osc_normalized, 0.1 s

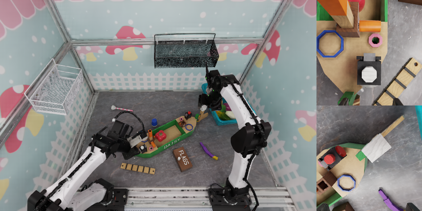R 404 -218 216, 19 7 -98, -16 -98 -10, 74. L 194 161 145, 25 -44 -86, -87 -50 0, 42. Camera -118 47 886, 63 0 -78, 0 -100 0

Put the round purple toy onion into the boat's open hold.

[0.037, -0.074, 0.004, -0.020, -0.012, -0.039, -0.58, 0.000, 0.000, 0.000, 0.000, 0.000, 0.000, 0.10]
